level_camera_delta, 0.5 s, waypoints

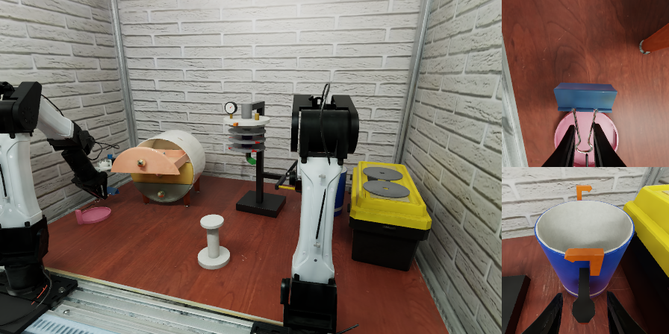R 219 336 793, 42 42 80, 89 0 -46, 45. L -523 399 864, 15 93 33, 92 -1 -39, 19. Camera 462, 0 32 95, 100 0 0

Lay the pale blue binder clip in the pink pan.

R500500500500500500499 L499515499498499502481
